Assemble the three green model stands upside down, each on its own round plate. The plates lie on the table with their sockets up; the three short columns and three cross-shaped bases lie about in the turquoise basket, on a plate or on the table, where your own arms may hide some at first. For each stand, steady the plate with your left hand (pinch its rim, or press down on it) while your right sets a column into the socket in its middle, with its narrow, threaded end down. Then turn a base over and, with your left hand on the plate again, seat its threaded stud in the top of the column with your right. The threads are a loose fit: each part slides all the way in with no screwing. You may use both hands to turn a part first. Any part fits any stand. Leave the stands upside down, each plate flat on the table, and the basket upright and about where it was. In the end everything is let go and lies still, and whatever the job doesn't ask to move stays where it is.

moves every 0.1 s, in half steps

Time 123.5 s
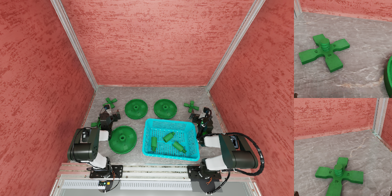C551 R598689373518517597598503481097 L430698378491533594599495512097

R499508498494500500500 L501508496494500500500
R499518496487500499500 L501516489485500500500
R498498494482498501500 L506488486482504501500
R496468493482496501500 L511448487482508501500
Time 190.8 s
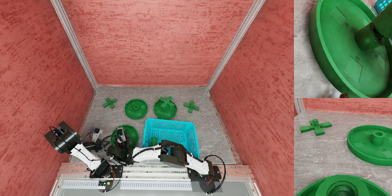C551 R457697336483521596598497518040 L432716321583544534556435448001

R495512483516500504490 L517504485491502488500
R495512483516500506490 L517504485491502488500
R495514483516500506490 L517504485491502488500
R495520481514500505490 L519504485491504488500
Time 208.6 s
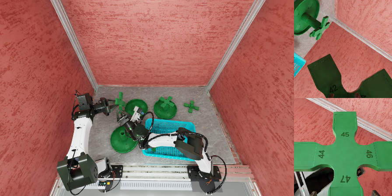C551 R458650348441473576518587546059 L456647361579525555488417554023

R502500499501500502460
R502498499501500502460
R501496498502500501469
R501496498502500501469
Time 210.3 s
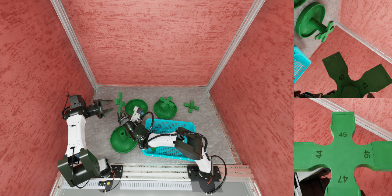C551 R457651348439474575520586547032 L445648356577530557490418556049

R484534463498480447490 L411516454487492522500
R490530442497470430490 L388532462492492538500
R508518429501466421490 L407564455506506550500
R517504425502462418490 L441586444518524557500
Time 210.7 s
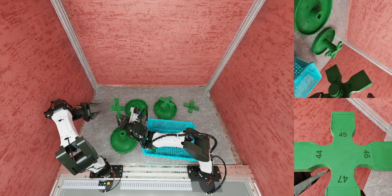C551 R456657342426497567541577550032 L426653353565543562501417556049

R523520425505462414490 L485598431529544559500
R524546427505462405490 L506604430534554557500
R529556432505462403490 L512604430542560555460
R538546434505460405490 L514604432546562554460
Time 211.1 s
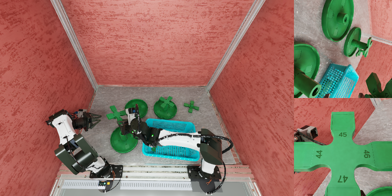C551 R458661335420526555558556559032 L425668344566551555530415543031

R551532438504462408490 L518602431552564552474
R563522441504466410490 L519602433555564549500
R565526449504472410490 L519602433559564548500
R567540457503478406490 L521602432562564545505
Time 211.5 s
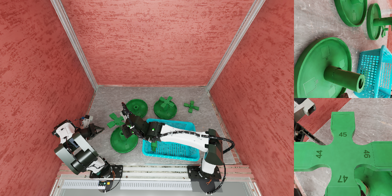C551 R463663328430559541564526572032 L429687332569554548559420507000

R539558467504484416490 L529602432563562541505
R518572476506488424490 L537602430564560536505
R520580484505494443490 L540590443551544526505
R524572489506498461490 L538578456540530516505
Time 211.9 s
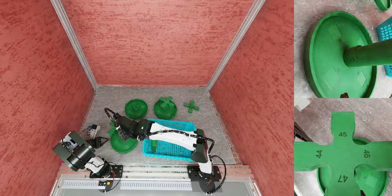C551 R462673324449578536563506578032 L435703321572553544567431473000

R532550495506502476490 L529558477525520508505
R527534499506504486490 L524544489513512503500
R519524501506504490490 L518530497506508500500
R513512501505504496490 L518520497503504497500
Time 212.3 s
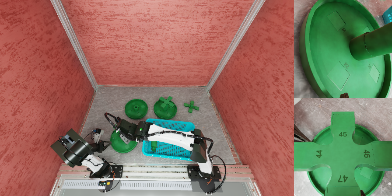C551 R465680323455582535562501578032 L437712320573552544568436464001

R505500505506504500490 L514514498503502495500
R505500509506504500490 L514512496500502494500
R504500507506504500490 L511514495
R504504507506504500490 L510520491
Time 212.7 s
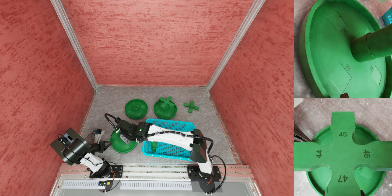C551 R465681323455582535562501579032 L438713320574549545566434464001

R505508505504504501490 L509526487
R506506507504506499490 L508530483496506501500
R506500507504506501490 L505528482495506505500
R504494505504504501490 L505526480494508508500
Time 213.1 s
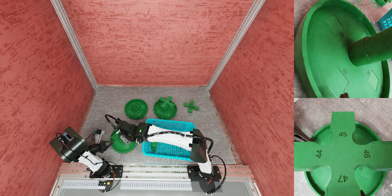C551 R465683323455582535562500579032 L439713321576545548563431464001

R504494505504504501490 L503526481494510510500
R505494505504504501490 L503526481494510510500
R505494505504504499490 L501526481494510510500
R507496504504506499490 L501526481494510510500
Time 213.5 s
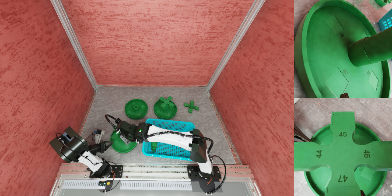C551 R465683324455582535562500578032 L439713321575545548563431464001

R507494504504504499490 L503526481492510510500
R505494505 L501526481492510510500
R504494501 L501526481492510510500
R504494499 L501526481492510510500
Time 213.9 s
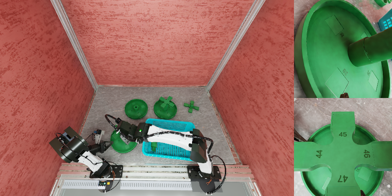C551 R465683325456582537563498578032 L439713321575545548563431464001

R504496499 L501526481492510510500
R503496497 L501526481492510510500
R503496497 L501526481492510510500
R501496498 L501526481492510510500
R501496498 L501526481492510510500
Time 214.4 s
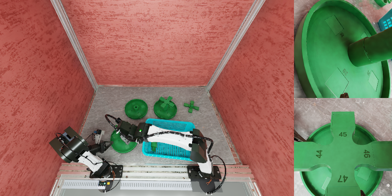C551 R465683325456582537563498577032 L439713321575545548563431464001

R501494498 L501526481492510510500
R499494498 L501526481492510510500
R499494498 L503526481492510510500
R499494498 L501526481492510510500
R499494498 L501526481492510510500
R499496498 L501526481492510510500
L503526481492510510500
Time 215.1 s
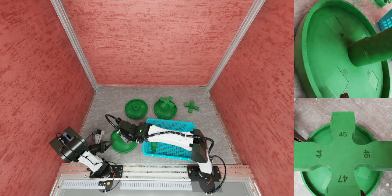C551 R466682324456582538563498577032 L439713321575545548563431464001

L501526481492510510500
L501526481492510510500
L501526481492510510500
L501526481492510510500
L501526481492510510500
R501506496 L501526481492510510500
R503510489499500498490 L501526481492510510500
R505512486 L501526481492510510500
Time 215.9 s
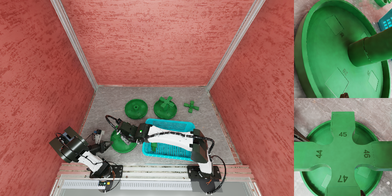C551 R466684323457582537563498578032 L439713321575545548563431464001

R500506492 L501526481492510510500
R499506498 L501526481492510510500
R501512502 L501526481492510510500
R502518501 L501526481492510510500
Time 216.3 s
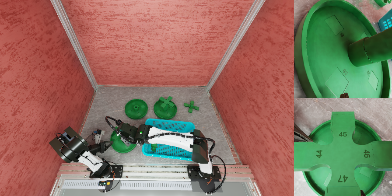C551 R466684322456582537563498578032 L439713321575545548563431464001

R504522501 L501526481492510510500
R504524499 L501526481492510510500
R504528501 L501526481492510510500
R504532501500500494490 L501526481492510510500
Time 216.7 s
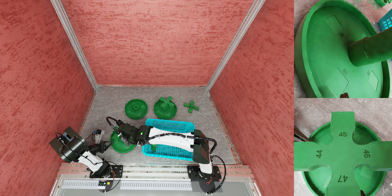C551 R466684323454580538563499577032 L439713321575545548563431464001

R504534501500498494490 L501526481492510510500
R506536500500498492490 L501526481492510510500
R504536499500498494490 L501526481492510510500
R502534499500498494490 L501526481492510510500
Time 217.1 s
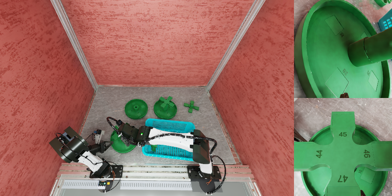C551 R465686323453579540564499577032 L439713321575545548563431464001

R500534500501498496490 L501526481492510510500
R496526501502498499490 L501526481492510510500
R496528499506498507490 L501526481492510510500
R499528496509498512490 L501526481492510510500
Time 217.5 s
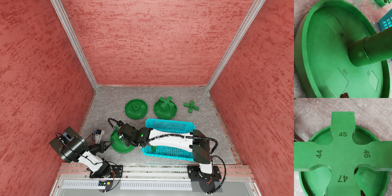C551 R465687324452577541564500577032 L439713321575545548563431464001

R501530496514498513490 L501526481492510510500
R499532496514498515490 L501526481492510510500
R499532496516498514490 L501526481492510510500
R499532496517496516490 L501526481492510510500
